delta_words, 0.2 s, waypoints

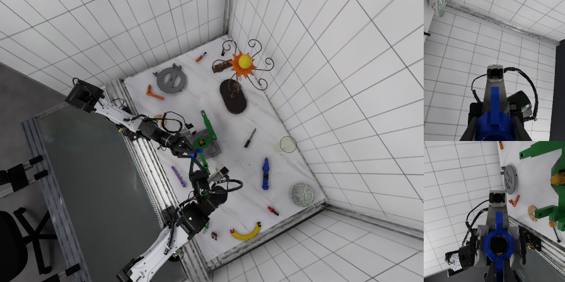R -71 701 41, -28 33 90, -3 93 -35, 7. L -79 714 76, 88 -15 -46, 2 -94 35, 33. Camera 976, 0 98 17, 100 0 0

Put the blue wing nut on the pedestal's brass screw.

R left 1 tipaway 0 close 7 L up 1 open 13
